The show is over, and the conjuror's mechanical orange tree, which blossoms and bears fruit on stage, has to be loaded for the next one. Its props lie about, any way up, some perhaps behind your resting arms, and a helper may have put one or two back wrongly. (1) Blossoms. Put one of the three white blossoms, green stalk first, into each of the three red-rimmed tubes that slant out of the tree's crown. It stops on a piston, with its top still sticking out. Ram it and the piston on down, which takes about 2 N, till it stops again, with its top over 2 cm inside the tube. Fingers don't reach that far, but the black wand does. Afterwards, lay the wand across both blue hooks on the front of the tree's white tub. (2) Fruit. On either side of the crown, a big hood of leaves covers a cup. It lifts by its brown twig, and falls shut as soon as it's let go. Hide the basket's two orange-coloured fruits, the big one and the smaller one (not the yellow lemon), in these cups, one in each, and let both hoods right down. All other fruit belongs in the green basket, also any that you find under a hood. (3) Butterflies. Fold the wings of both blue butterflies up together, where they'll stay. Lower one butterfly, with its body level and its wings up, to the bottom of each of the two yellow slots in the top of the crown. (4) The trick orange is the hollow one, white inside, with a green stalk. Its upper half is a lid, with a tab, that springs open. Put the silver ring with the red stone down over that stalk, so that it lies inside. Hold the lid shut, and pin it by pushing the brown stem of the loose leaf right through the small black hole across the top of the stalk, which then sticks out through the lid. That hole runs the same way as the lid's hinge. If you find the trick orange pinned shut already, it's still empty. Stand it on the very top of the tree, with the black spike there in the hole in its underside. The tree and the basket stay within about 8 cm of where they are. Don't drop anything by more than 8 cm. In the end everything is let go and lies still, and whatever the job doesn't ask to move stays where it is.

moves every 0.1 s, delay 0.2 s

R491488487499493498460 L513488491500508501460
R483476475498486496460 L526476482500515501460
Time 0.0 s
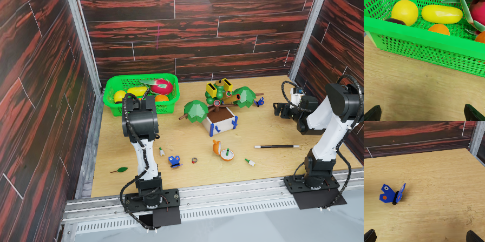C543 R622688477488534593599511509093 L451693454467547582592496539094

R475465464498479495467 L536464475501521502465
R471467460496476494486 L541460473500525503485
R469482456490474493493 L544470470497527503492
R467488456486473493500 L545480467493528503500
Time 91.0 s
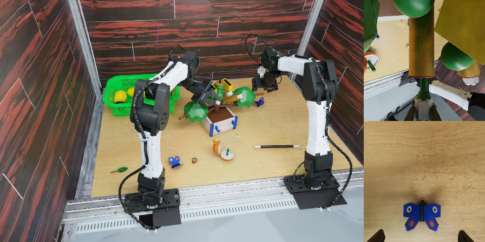C543 R600689503497593538600501506076 L537655439575566499558436550018

L500509513
L501510514
L501512514501501500490
L500510512
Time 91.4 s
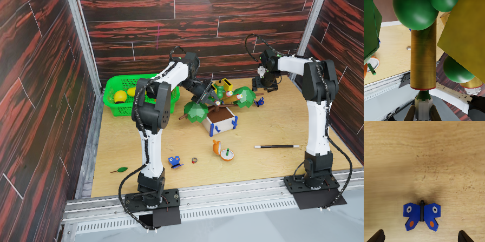C543 R600689503497593538600501506076 L537656440575567499558436551018

L500508510
L500505508
L500505507
L500505507
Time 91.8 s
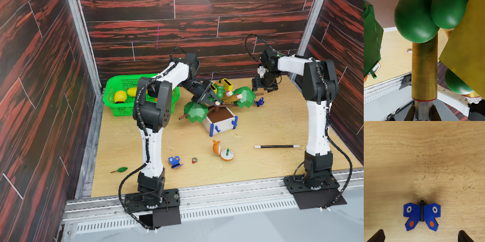C543 R600689503497593538600501506076 L537657442575567499558436551018

L500505507
L500505507
L500505506
L500506506
L500506506
L500506506
L500506506
L500506506
L500505505
L501502504
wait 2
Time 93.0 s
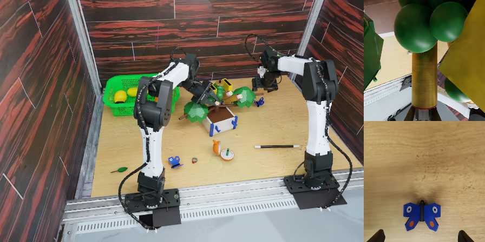C543 R600689503497593538600501506076 L537659443574567499558436550018

hold
hold
hold
R501511499502500500500 L500501500499500500514
R501522498503500500500 L500501500499500500513
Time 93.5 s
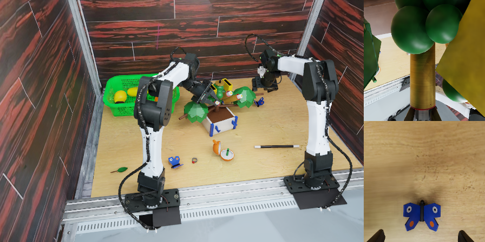C543 R600689503497593538600501506076 L537658444575567500558435550018

R501518498503500500500 L500501500500500500510
R499509505505500500500 L495494495
R497500512507500501500 L492488492
R498501511506500501500 L489484489
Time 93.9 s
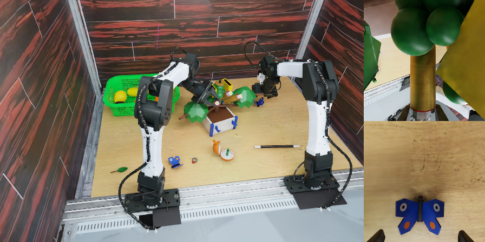C543 R601697500497593536600501506076 L537659444575567499558436550029

R499503508504500501500 L489481487
R499504506 L490479485
R499504505 L493481486
R499506505 L496484488
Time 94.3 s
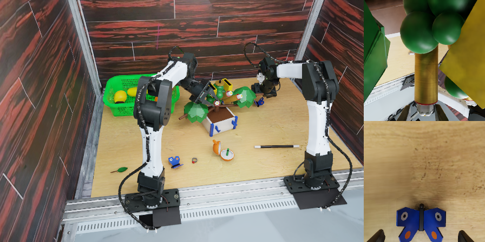C543 R600697503496591540600501506076 L534657443574567499558436551029

R500509505 L498487489
R500512505 L498488491
R500515505 L498488491
R501518505 L498488491
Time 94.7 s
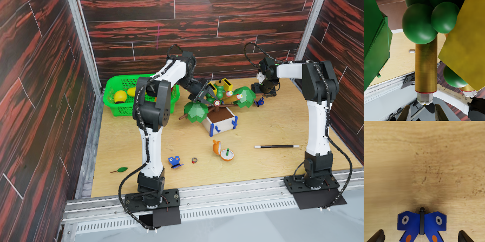C543 R600697504496590542600502506076 L534656442574567499559436550029

R501518503 L498489491
R501516502 L498489492
R501513502 L498489492
R501512502 L498489492
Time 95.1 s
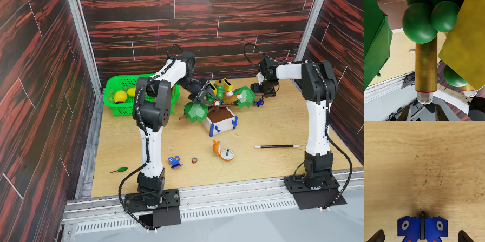C543 R600698505496590543600502506076 L534656442574567499559436550029

R501512501 L498489492
R501512501 L499489491
R501512501 L499490492
R501512501 L499493494
R501512501 L500497496
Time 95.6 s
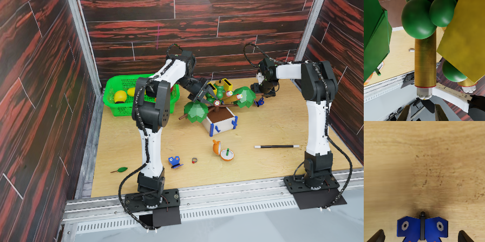C543 R600698505496590543600502506076 L533654441574567500558436549029

R501511501 L500499497
R501507501 L500498497
R501502502 L500498497
R501498502 L500498497
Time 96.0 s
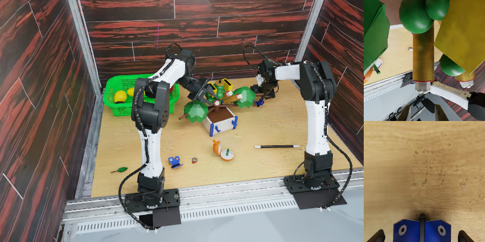C543 R600701504496591541600501506076 L533654441574567500558436549029

R500498502 L500498497
R500499502 L500498497
R500499502 L500498497
R500498502 L500499498
R500498502 L500499498
R500499502
R500499502
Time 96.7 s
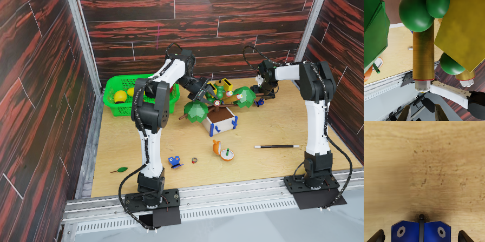C543 R600701505496591541600502505076 L533653441574567500558435550029

R500498502
R500499502500500499460
R500499502500500499460
R500498502500499500460
R500499501500499500464
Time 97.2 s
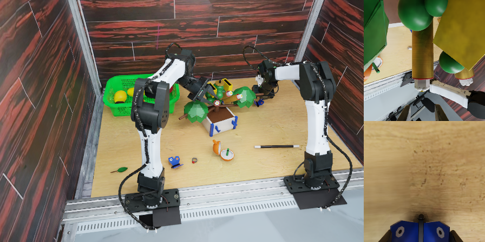C543 R600701505496591541600502505037 L533653440575567500558435549029

R500498501500499500474
R500498501
R500498501
R500498501
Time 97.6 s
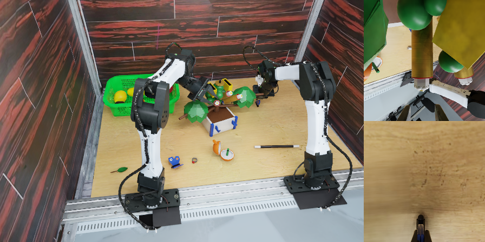C543 R600701505496591541600502505005 L533653440575567500558435549029

R500498501
R500498501
R500498501
R500498501
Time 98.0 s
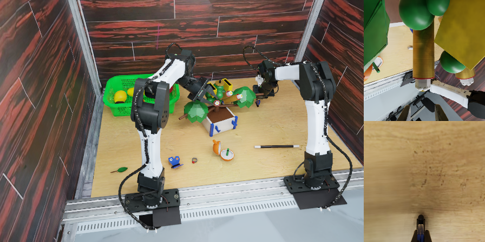C543 R600701505496591541600502505005 L533653440575567500558435550029

R500498501
hold
hold
hold
hold
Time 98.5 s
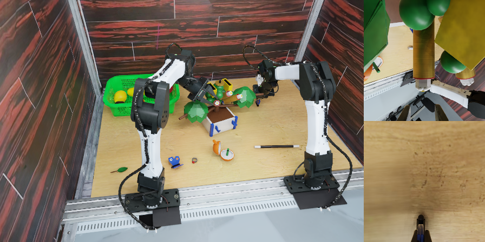C543 R600701505496591541600502506005 L533653440575567500558435550029

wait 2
R499485500 L500498493501502504510
R498470501502500500497 L500497486503503509510
R497458501 L500495480505505512506
R492450500505499500497 L499494479508506515500
R487444499507498501497 L497495481510505517500
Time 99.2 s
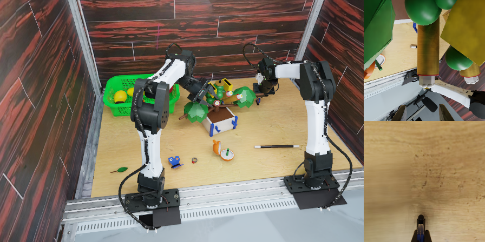C543 R600697506496591541600501506005 L534653437572570497562438549039

R485440498509498501497 L495497483510505518500
R481437499510497501497 L492502485510505518500
R479437499510497501497 L490506487511505518500
R480439499510497501497 L488510488511504518500
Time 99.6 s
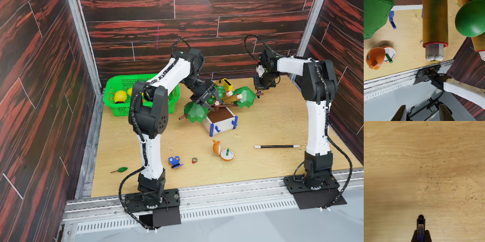C543 R597685507494589545600502508005 L535651428562579497573444541039

R482440499510498500497 L486516487511505518500
R483440498511498500497 L484522487511505518500
R483439498511498500497 L483525489511505518500
R483438497511498501497 L483525491512505518500
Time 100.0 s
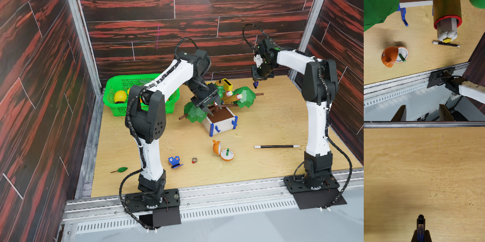C543 R591671509492585551599502512005 L533654422550586501582452532039

R483436497511498501497 L485524494514506517500
R483437496511498501497 L486523497514506516500
R480442492510497500497 L486523498515506516500
R477449488508496500497 L486524499515505516500
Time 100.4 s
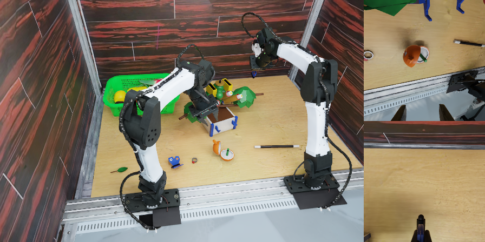C543 R586655511489580559599503515005 L529662414537593503590463523039

R476455485506496499497 L486524499516505516500
R473465479503495499497 L485526501516505516500
R470476474500495498497 L484528502517505515500
R470488471497494497497 L484528503516505515500
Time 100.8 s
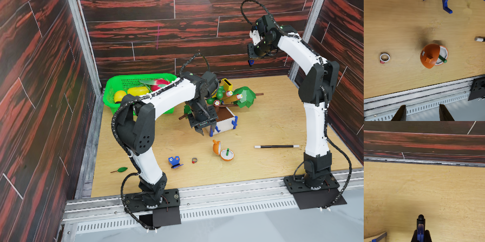C543 R579639508484574565598503520005 L525670409525596509596474514039

R469497468495494497497 L484531505517506514500
R470501466494495497497 L485533507518506514500
R471503465494495497497 L484535508518506514500
R471500463494496498497 L485535509519506513500
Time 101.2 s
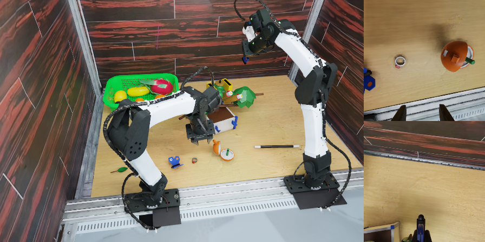C543 R569636498481577560596501529005 L520681404513598516599486505039

R471499463495496498497 L486534510519505512500
R472498464495497499497 L486534510519505512500
R474501466495497498497 L492519514516503508500
R477502470495498498497 L497506518514501505500
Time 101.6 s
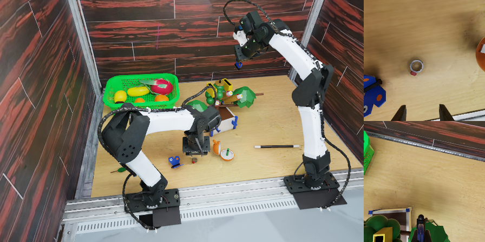C543 R559636487478581554593501537005 L515695400503597524600498496039

R481504474495499498497 L502496520512500502500
R485505478495499498497 L501496516510500503500
R488505482496500498497 L498497513508500503500
R492502487 L497497511507500504500
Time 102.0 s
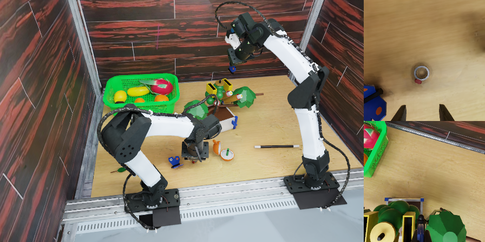C543 R551636478476584548591501542005 L515697401502595530600499495039

R495505492 L497498511507500504500
R497508495498502499497 L497498510506500504500
R498510497498502499497 L497499510506500504500
R497506497 L497498510506500504500
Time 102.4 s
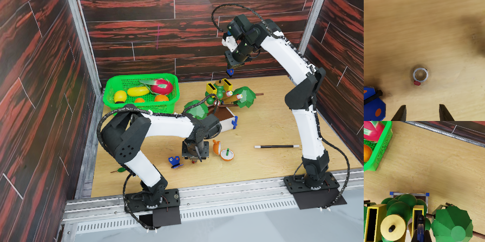C543 R550639475478587545590501543005 L515697402502595531600499495039

R496508497499502500497 L497499510506500504500
R496506497499501501497 L497499510506500504500
R495496498 L497499510506500504500
R495496498 L496499510506500504500
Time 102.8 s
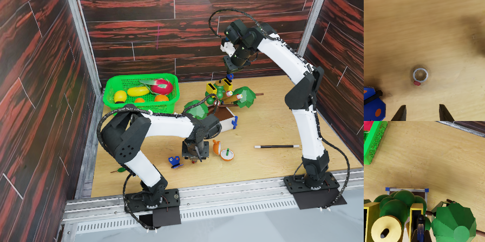C543 R550643475480589542590500543005 L515697402503595531600499495039

R495496497 L496499510506500504500
R495496497 L497499509505500504500
R495496497 L497499508505500504500
R496494497502501503497 L497499507504500504500
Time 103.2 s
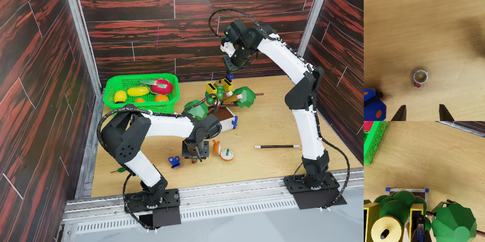C543 R550643475481589542590500543005 L515696402502595532600499495039

R496494497502501503497 L497500507504500504500
R496494497502501503497 L497500507504500504500
R496492497502501503497 L497500507504500504500
R496492497502501503497 L497500507504500504500
